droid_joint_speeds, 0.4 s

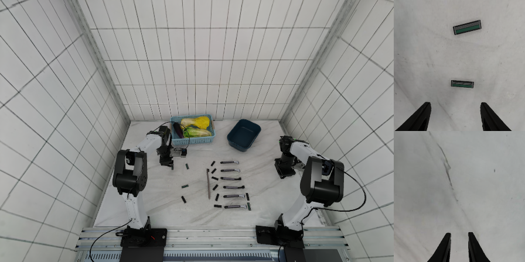R joints -7 103 69 -61 10 75, 280 -397 51, -13 -14 -98, -99 -4 14, 22. L joints -9 112 81 -55 10 77, 370 217 60, 5 -18 -98, -100 -6 -4, 57. Camera -118 61 892, 65 0 -76, 0 -100 -1

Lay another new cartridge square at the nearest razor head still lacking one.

[0.00, 0.00, 0.00, 0.00, 0.00, 0.00, 0.77, 0.05, -0.05, -0.12, 0.08, 0.01, 0.05, 0.38]
